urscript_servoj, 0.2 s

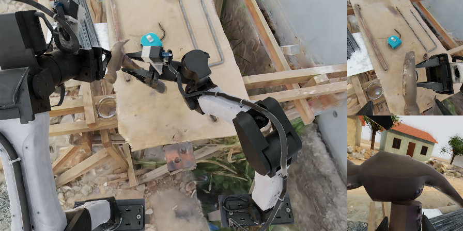R joints 30 112 68 59 -50 -2, 380 139 296, 16 97 17, 95 -20 23, 34. L joints 4 80 109 -72 22 9, 331 192 406, 71 -32 -63, -30 -94 14, 63. Camera -22 23 872, 39 0 -92, -4 -100 -1
servoj([0.5205, 1.9564, 1.1812, 1.0323, -0.8643, -0.0362]) # right
rq_move(161) # right
servoj([0.0729, 1.3928, 1.9025, -1.2582, 0.3901, 0.1559]) # left
rq_move(80) # left

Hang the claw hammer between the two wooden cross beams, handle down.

servoj([0.5444, 1.9916, 1.2098, 1.1882, -0.7366, 0.0757]) # right
rq_move(255) # right
servoj([0.0598, 1.3994, 1.9246, -1.2455, 0.4110, 0.1511]) # left
rq_move(83) # left
